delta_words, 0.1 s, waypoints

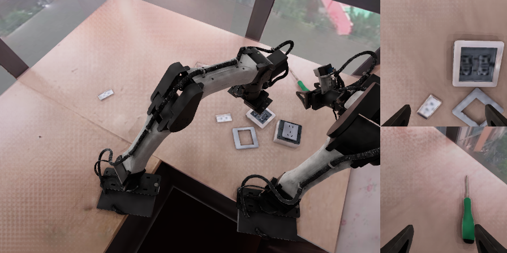R 445 639 474, -29 55 78, 91 -10 40, 76. L 211 643 418, 16 97 17, 72 0 -69, 93. Camera 733, 0 90 45, 100 0 0

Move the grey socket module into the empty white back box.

R left 23 up 4 near 51 tipnear 8 ccw 6 tipright 5 open 1 L left 47 up 20 near 6 tipnear 1 cw 2 tipleft 1 open 1
